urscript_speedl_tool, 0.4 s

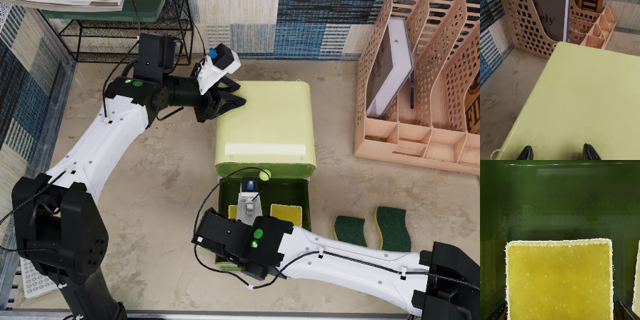R 4 755 196, -6 90 44, 100 7 -1, 78. L -14 619 444, 87 43 24, 28 -2 -96, 35. Camera 858, -1 90 43, 100 1 0

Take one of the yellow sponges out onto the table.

speedl(in_tool([0.000, 0.000, 0.000, 0.00, 0.00, 0.00]), a=5) # right
rq_move(44) # right
speedl(in_tool([0.000, 0.000, -0.001, 0.00, 0.00, 0.00]), a=5) # left
rq_move(158) # left
